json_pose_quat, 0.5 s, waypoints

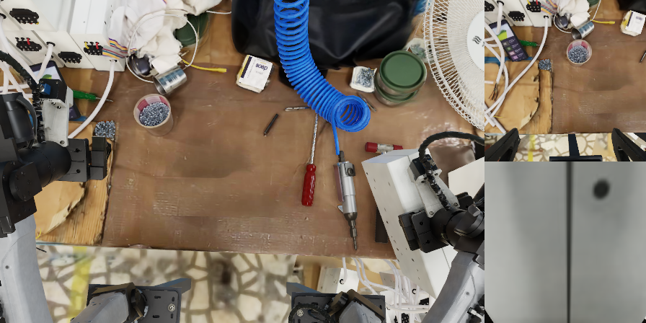R 197 -337 237, 26 -3 -97, 36 -92 12, 77. L 279 269 321, 46 -2 -89, -2 -100 1, 93. Camera 107 -10 953, 24 1 -97, 4 -100 0
{"right": {"position": [0.197, -0.337, 0.237], "rotation": [0.039, 0.973, 0.190, 0.124], "gripper": 0.077}, "left": {"position": [0.279, 0.269, 0.321], "rotation": [0.009, 0.971, -0.008, 0.239], "gripper": 0.093}}

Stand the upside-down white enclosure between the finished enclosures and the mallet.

{"right": {"position": [0.219, -0.400, 0.173], "rotation": [-0.008, 1.000, 0.006, -0.004], "gripper": 0.036}, "left": {"rotation": [0.009, 0.971, -0.008, 0.240]}}
